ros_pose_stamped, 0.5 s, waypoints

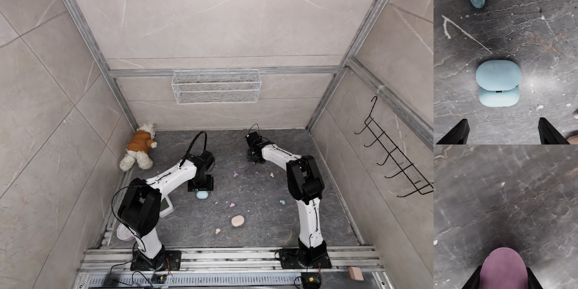R 492 -174 31, 44 -13 -89, -24 -97 2, 41. L 282 122 77, 4 -5 -100, 0 -100 5, 71. Camera -92 46 875, 63 0 -77, -1 -100 -1
right_pose: {position: {x: 0.4916, y: -0.1738, z: 0.0314}, orientation: {x: 0.965, y: -0.117, z: 0.232, w: 0.039}}
right_gripper: {position: 0.0410}
left_pose: {position: {x: 0.2824, y: 0.1222, z: 0.0769}, orientation: {x: 1.000, y: 0.002, z: 0.018, w: 0.025}}
left_gripper: {position: 0.0712}

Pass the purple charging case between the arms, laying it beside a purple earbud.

right_pose: {position: {x: 0.4213, y: -0.1110, z: 0.1118}, orientation: {x: 0.929, y: -0.222, z: 0.177, w: -0.237}}
right_gripper: {position: 0.0304}
left_pose: {position: {x: 0.3000, y: 0.0550, z: 0.1344}, orientation: {x: 0.919, y: -0.127, z: 0.150, w: 0.343}}
left_gripper: {position: 0.0818}
